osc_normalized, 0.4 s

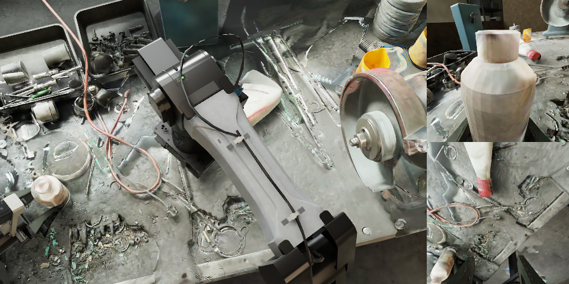R 336 -100 212, 1 4 -100, -83 -55 -3, 47. L 377 181 57, 49 -87 -5, -87 -48 -10, 52. Camera 78 -76 903, 37 -9 -92, -23 -97 0

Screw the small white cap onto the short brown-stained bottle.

[0.000, 0.000, 0.000, 0.000, 0.000, 0.000, -0.05, 0.001, 0.002, -0.002, 0.005, -0.006, 0.005, -0.98]
